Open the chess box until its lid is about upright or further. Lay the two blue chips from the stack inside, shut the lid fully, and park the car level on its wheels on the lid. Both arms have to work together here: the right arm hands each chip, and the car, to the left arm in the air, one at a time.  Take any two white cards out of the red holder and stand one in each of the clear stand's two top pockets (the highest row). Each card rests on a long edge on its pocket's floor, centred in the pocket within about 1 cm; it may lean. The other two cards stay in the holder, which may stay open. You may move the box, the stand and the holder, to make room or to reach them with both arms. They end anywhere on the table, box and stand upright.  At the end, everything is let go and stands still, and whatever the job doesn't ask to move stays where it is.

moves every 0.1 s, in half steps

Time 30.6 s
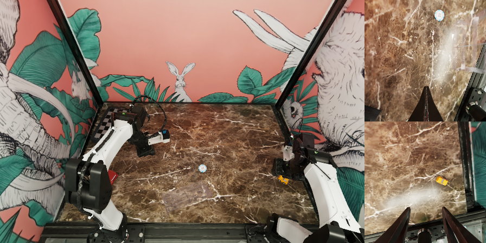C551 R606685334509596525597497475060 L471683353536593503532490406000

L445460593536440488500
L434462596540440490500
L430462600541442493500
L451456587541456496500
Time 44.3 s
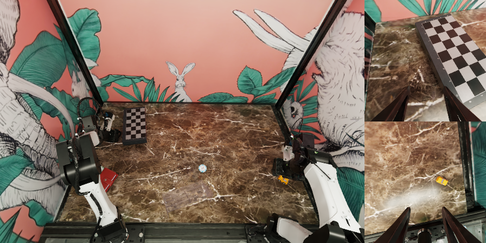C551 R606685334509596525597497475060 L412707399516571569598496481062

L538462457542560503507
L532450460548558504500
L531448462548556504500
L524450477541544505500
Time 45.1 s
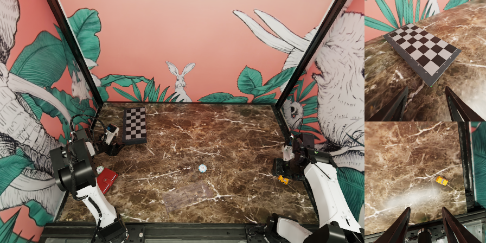C551 R606685334509596525597497475060 L421707386547555569582501443069

L511484504521514503500
L509490508518508501500
L510494510515506502500
L511500509513506501500
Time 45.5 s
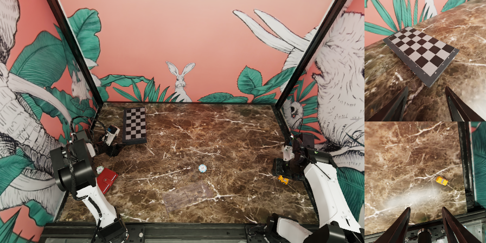C551 R606685334509596525597497475060 L422707386548553570581505441069

L513504510512506500500
L511502509510504499500
L508500507510504499500
L503494506508504498500
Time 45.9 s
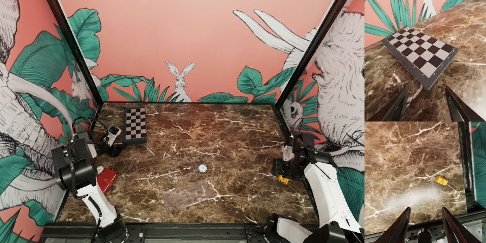C551 R606685334509596525597497475060 L423709386548552570580506440069

L503494506508502498500
L503494506508502498500
L503494506508502498500
L504494505506504497500
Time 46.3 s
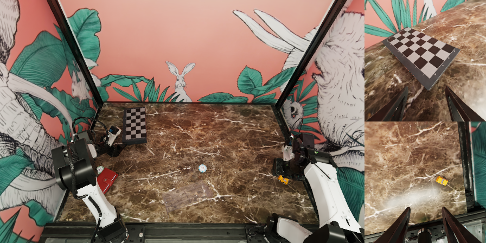C551 R606685334509596525597497475060 L423709386548552571580507440069

L505494503506504497500
L505496503506504497500
L505494503506504497500
L505494503506504497500
L505494503506504497500
L505494503506504497500
L505494503506504497500
L503496502505502498500
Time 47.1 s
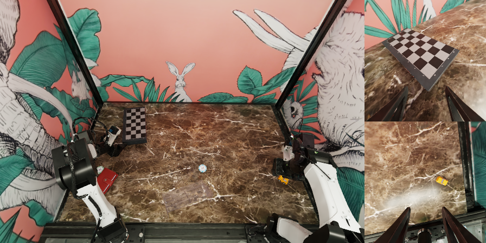C551 R606685334509596525597497475060 L423708387549551571580507440069

L502496501
L502498501
hold
hold
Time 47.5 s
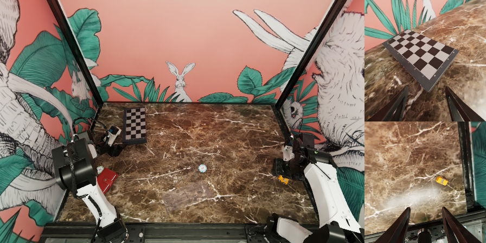C551 R606685334509596525597497475060 L423708387549550571579508440069

hold
hold
L507512508
L513526514
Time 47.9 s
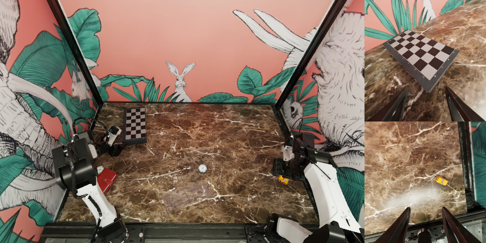C551 R606685334509596525597497475060 L423708387549550572579508440069

L517538523
L517540526
L506524542500500500500
L495508557502502504500
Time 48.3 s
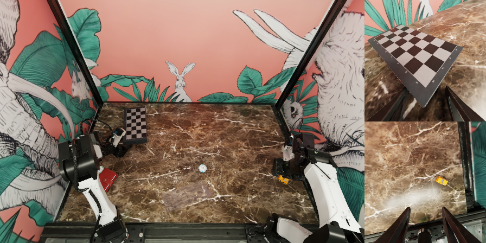C551 R606685334509596525597497475060 L427715391552549569578505438069

L487496571502504504500
L488492574502506504500
L488492569501506503500
L490496566501508503500
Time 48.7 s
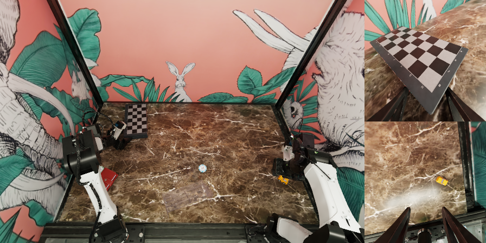C551 R606685334509596525597497475060 L426715402554548568576506435069

L492498562498508503500
L495498562498510503500
L497496558500510504500
L497496554500510504500
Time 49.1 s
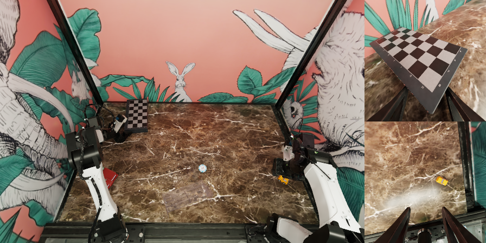C551 R606685334509596525597497475060 L425715412557548566573507432069

L498496545502508505500
L496494539503506506500
L495492536505506507500
L493488540507504508500
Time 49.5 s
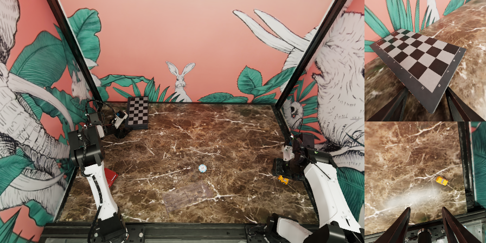C551 R606685334509596525597497475060 L425714418559548565571508430069

L492488543508504509500
L493486544510504510500
L492484546514502512500
L492482546517500514500
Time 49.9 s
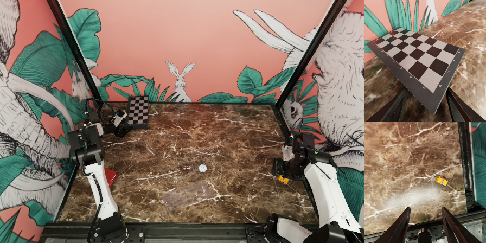C551 R606685334509596525597497475060 L425715419562548562569504428070

L493482544518498517500
L494486538514498515500
L496490535513498514500
L498494531510500510500
L500498528508500509500
L502502522507500508500
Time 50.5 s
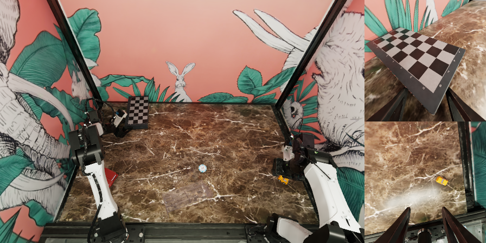C551 R606685334509596525597497475060 L425715419562548562569503428070

L503504520504500509500
L503504520504500509500
L503504520504500509500
L503504520504500509500
L503504520504500509500
L503504520505500507500
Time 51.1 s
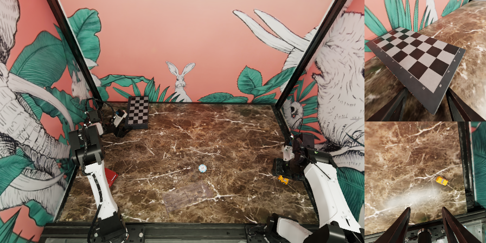C551 R606685334509596525597497475060 L425715419562549561569503428070

L503504520507500508500
L504504518507500508500
L503504520507500508500
L503504520507500508500
L504504518507500508500
L503504520507500508500
L504504518507500508500
L501504519507500508500
L494500522509498512500
L485496526511498513500
L478490531514498515500
L469488535518496517500
L462482538520496521500
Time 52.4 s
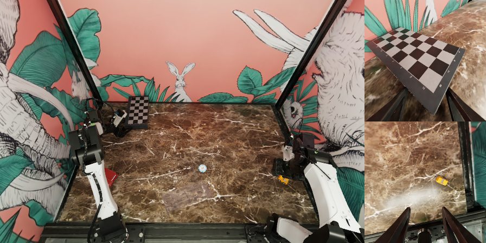C551 R606685334509596525597497475060 L425715419563548561568503427070

L456478542524494523500
L447474546526492524500
L443470548529492526500
L448470547527492525500
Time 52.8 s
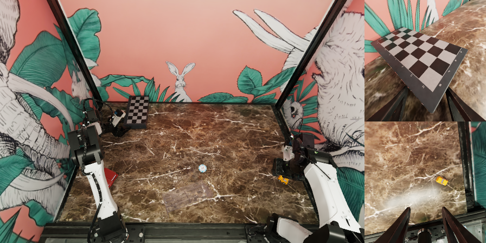C551 R606685334509596525597497475060 L422715420562548562568506427070

L457472544524492523500
L467472539521494519500
L468472540521494519500
L474480529516496516500
L477486524511496513500
L483490518508496509500
L483490518508496509500
L485494514507498508500
L487498511505498507500
L490502506502498505500
L494504503500500504500
L497508498496500502500
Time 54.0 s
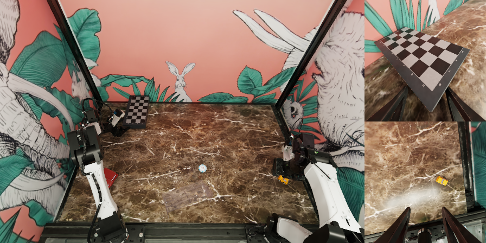C551 R606685334509596525597497475060 L421715421561548563568508428070

L497508498
L496508500
L497508498
L497508498
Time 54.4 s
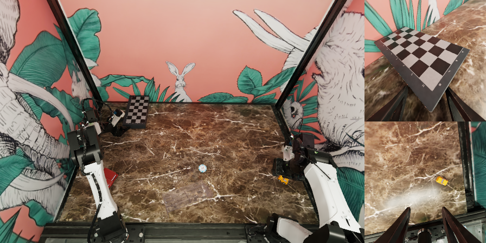C551 R606685334509596525597497475060 L421715421561548563568507428070

L496508500
L496508500
L496508500
L497508498
L497508498
L496508500
L497508498
L497508498
L496508500
L496508500
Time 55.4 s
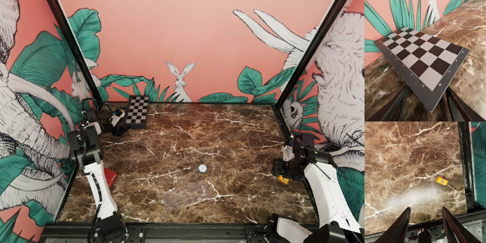C551 R606685334509596525597497475060 L421715421561548562568507427070

L502508497499500502516
L506508494501498503516
L506506494501498503509
L501504494
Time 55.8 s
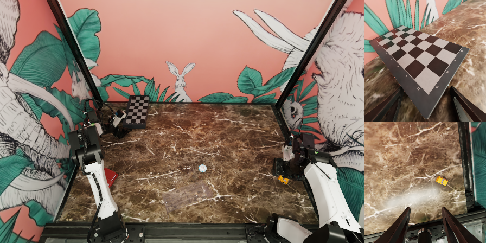C551 R606685334509596525597497475060 L423716420562548562568507427085

L495496497
L494498494
L494498494
L494498494
L494498494
L494498494
L494498494
L494498494
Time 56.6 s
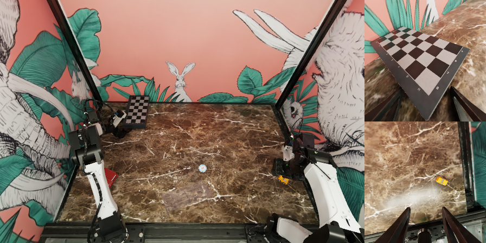C551 R606685334509596525597497475060 L423716421562548563568508427085

L494498494
L494498494
L496498495
L496498495
L496498495
L496498495
L496498495
L496500495
L496498495
L498498496
L498498496
L498498496
L494496499500502504500
L493492501502504508500
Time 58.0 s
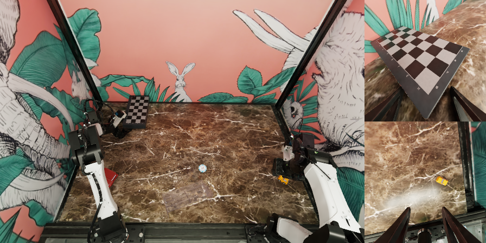C551 R606685334509596525597497475060 L423716420561548563568509427085

L493492501503504506494
L495494502503502506494
L494494503503502506489
L495492504503502506489
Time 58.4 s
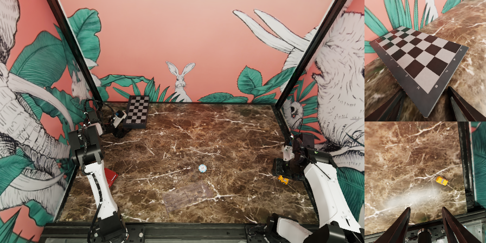C551 R606685334509596525597497475060 L423716420561549562567509426074

L495492504503502506489
L495492504502502504489
L495492504502502504489
L495492504502502504490
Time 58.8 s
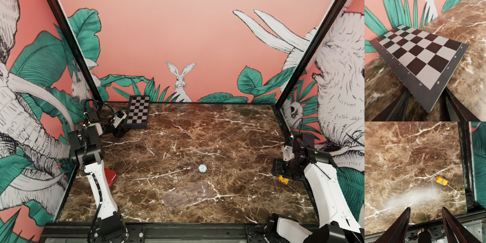C551 R606685334509596525597497475060 L423716420561549562567509426061

L494490506504502505493
L493490508504500505500
L493490508505500503500
L492490509505500503500
L492490509504500505500
L495490509504500505500
L495490509505500503500
L492490509505500503500
L492490509504500505500
L492490509506500506500
L493490508505500503500
L492490509505500503500
L495490509504500505500
L495490509504500505500
L493490508505500503500
L492490509505500503500
L492490509504500505500
L495490509504500505500
L495488504510504510500
L497486501518508517500
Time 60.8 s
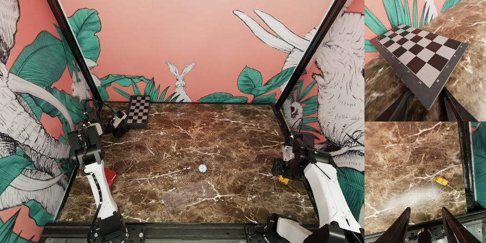C551 R606685334509596525597497475060 L423716419561550562567510426056

L497486501516508516500
L496486502514506512500
L497488505509504508500
L497488505508502507500
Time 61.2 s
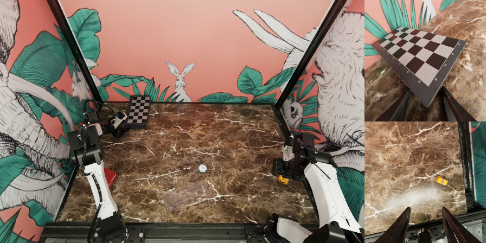C551 R606685334509596525597497475060 L423716419560550562565515425055

L497488505507502504500
L497490505507502504500
L497490505507502504500
L497490505507502504500
L497490505507502504500
L497490505507502504500
L497488505507502504500
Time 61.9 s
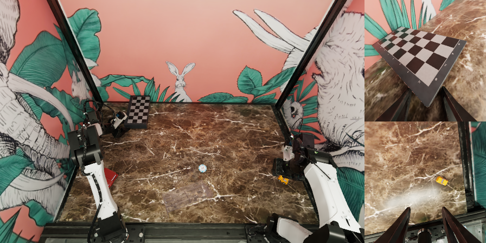C551 R606685334509596525597497475060 L423716419560550563564516425055

L498490503505502503500
L498490503
L499490502
L499490502
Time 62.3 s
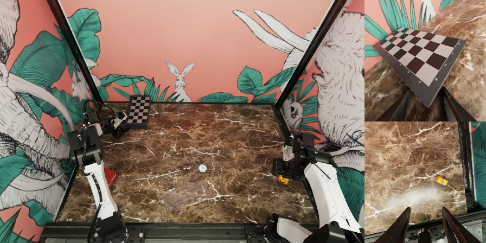C551 R606685334509596525597497475060 L423716419560550563564518425055

L499490502
L499490502
L501492503
L501492503
L501492503
L498492503
L499492502
L498500529511496513500
L499506550518494524500
L497506554519492527500
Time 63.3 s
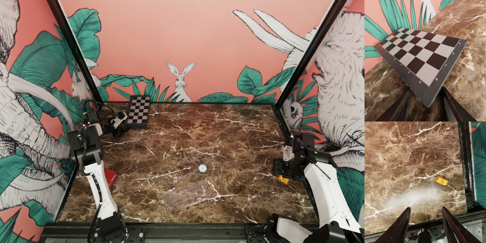C551 R606685334509596525597497475060 L422716419560550563564519425055

L498506552520494525494
L498506552518494524494
L498504552518494524489
L498504552518494524494
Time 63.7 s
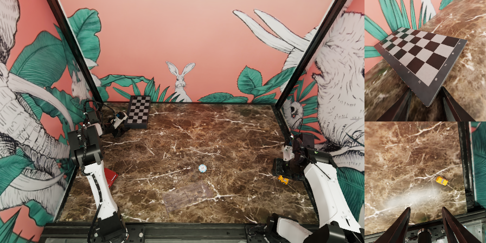C551 R606685334509596525597497475060 L422716419560550563564519425053

L497504554520494525494
L497504554520494525494
L497504554520494525504
L499502550526494531500
L499498546534494538500
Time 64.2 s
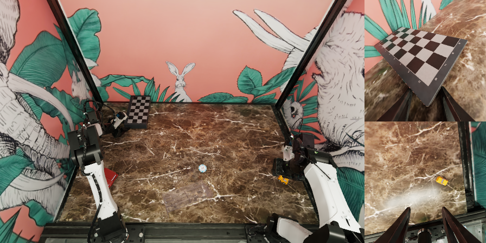C551 R606685334509596525597497475060 L422716419559550563564519425052

L501496542539494545500
L502492540541494549500
L505492540542496547504
L504492537542498547500
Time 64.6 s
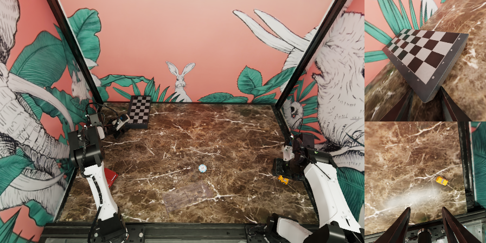C551 R606685334509596525597497475060 L423715418551550570562536430047

L504492537542498544504
L505492535542500544500
L507492532542500544504
L510492531541500546500
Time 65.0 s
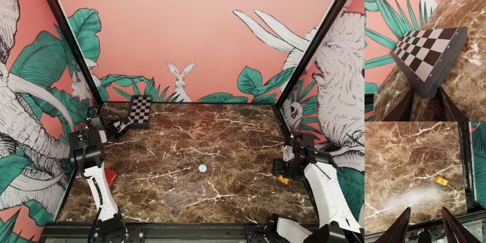C551 R606685334509596525597497475060 L423714417545547576557551435043

L511492529539500545504
L512494527537500544500
L512494527530502536504
L513494530524504530500
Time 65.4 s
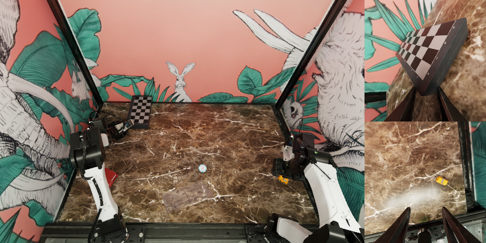C551 R606685334509596525597497475060 L423714417539544581552562441040

L512494523519506520500
L511494518514508515500
L511494518513508514500
L509494512511510509500
L508492507509510505504
L508494507507510504500
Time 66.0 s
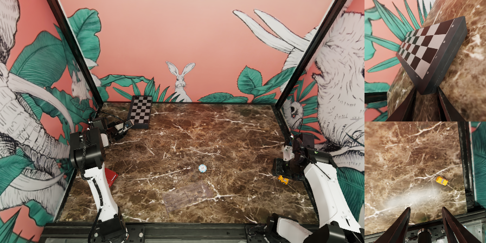C551 R606685334509596525597497475060 L423714417539545581550563441036

L509492508508510502505
L511492509506508501500
L511492509506508501500
L511492509506508501500
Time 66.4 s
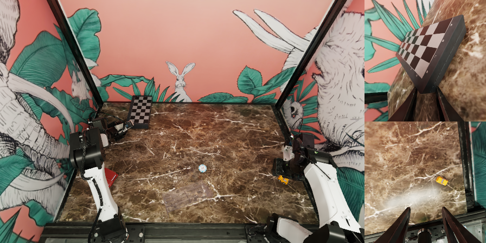C551 R606685334509596525597497475060 L423714416539545580549564441034

L511490509506508501500
L511490509507508499500
L511490509505508498500
L511490509505506498500
L513492510505506498500
L511490509505506498500
L511490509505506498500
L511490509505506498500
L511490509505506498500
L511490509505506498500
L511490509505506498500
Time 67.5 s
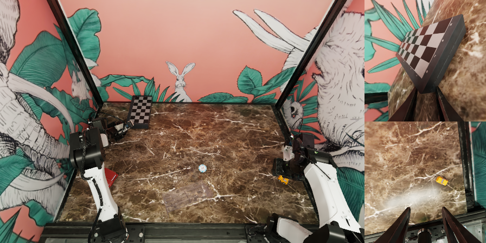C551 R606685334509596525597497475060 L423714416539545580549564441034

L501490498503504499536
L491490488498500499536
L489500482495498497520
L493516475480492482500
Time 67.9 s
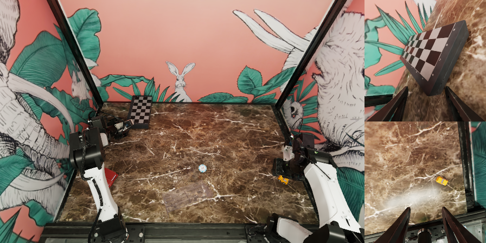C551 R606685334509596525597497475060 L423711418541542581546567442069

L498516478472488468500
L500518479463484456500
L500518484457480450500
L502516488456480448500
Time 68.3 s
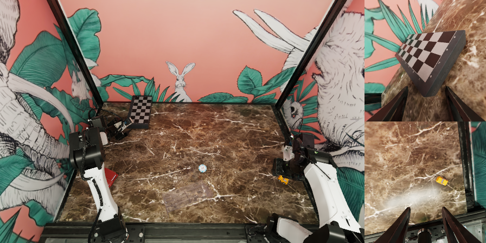C551 R606685334509596525597497475060 L424712417544544578558552438069

L502516492457480446500
L503520490455480445500
L503528490454480444500
L505538491459484454500
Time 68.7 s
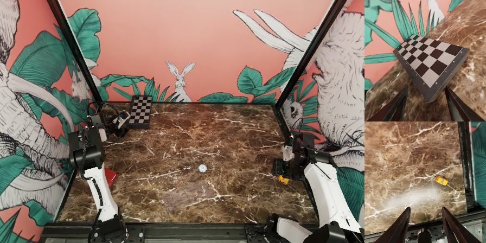C551 R606685334509596525597497475060 L425709419548545575571531437069

L507544492468486468500
L507544492475490479500
L505538496481492485500
L506534501484494488500
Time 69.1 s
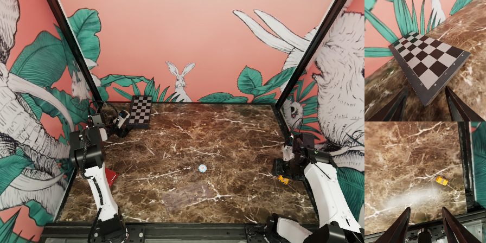C551 R606685334509596525597497475060 L426711419550546574575520437069

L505534503485494489500
L500532500486494492500
L495530497488494493500
L495530497488494493500
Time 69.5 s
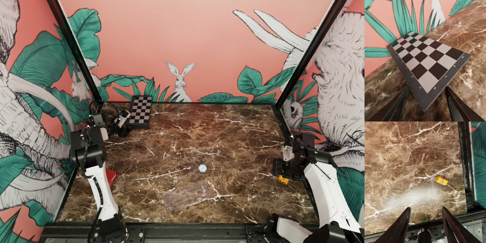C551 R606685334509596525597497475060 L427711419550546573575519437069

L495530497490494494500
L495530497490494494500
L495530497489494496500
L493528496489494496500
L492528498489494496500
L492528498489494496500
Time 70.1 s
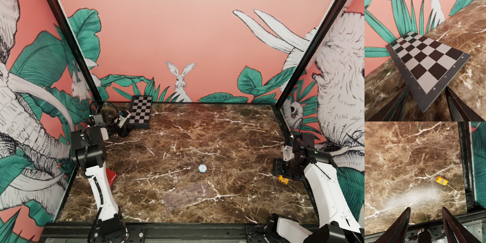C551 R606685334509596525597497475060 L428712419551546573575518436069

L493528496489494496500
L493528496490494497500
L493528496490494497500
L493528496490494497500
L493528496490494497500
L493528496490494497500
L493526496491494495500
L493526496491494495517
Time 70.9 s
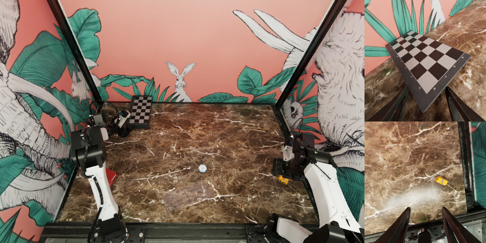C551 R606685334509596525597497475060 L428712419551546573575517437069

L494526494490494497516
L496518495492494498509
L495502497496496500500
L495500497
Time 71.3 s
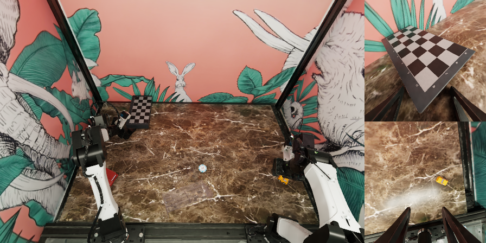C551 R606685334509596525597497475060 L428715419550548572577513437085

L497500498
L497500498
L497500498
L497500498
L497500498
L497498498
L497498498
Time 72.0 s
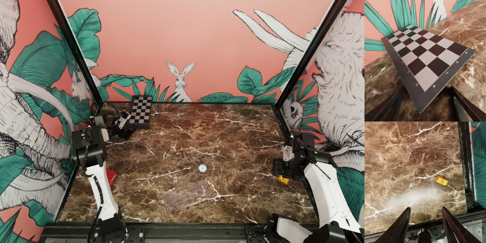C551 R606685334509596525597497475060 L427716419550548572577513438085

L497498498
L497498498
L497498498
L497496498
L497498498
L498498499500498500494
L498498499500498500494
L498496499500498500487
L498496499500500500487
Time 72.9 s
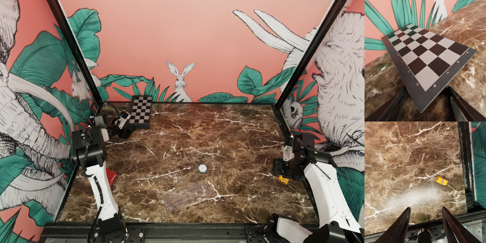C551 R606685334509596525597497475060 L427716419550549572578512438073

L499496497500500500487
L499496497502500501492
L498494499
L500494500
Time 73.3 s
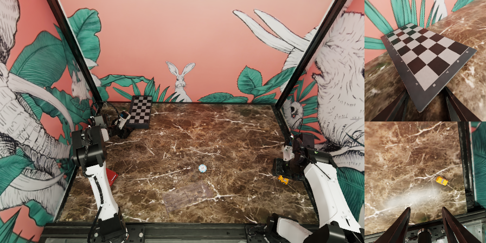C551 R606685334509596525597497475060 L427716419550549572578512438063

L498494499
L498494499
L495484518511496509500
L488476537519494515500
L482468552525490521494
L479458566534488526494
L476448579538484531494
L472440590545480535504
L470440589545480535500
L470440589545480535500
L472436585548480541500
L474434582554482547500
L475432580557480553500
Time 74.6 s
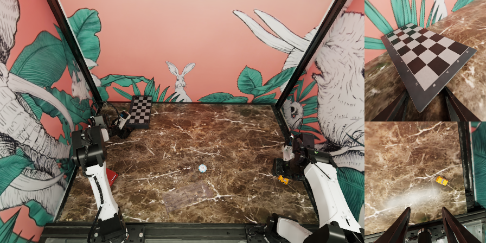C551 R606685334509596525597497475060 L427716419549549572578512438062

L477430577563480559500
L479428573565482564500
L480428572566484567500
L482430568565484569500
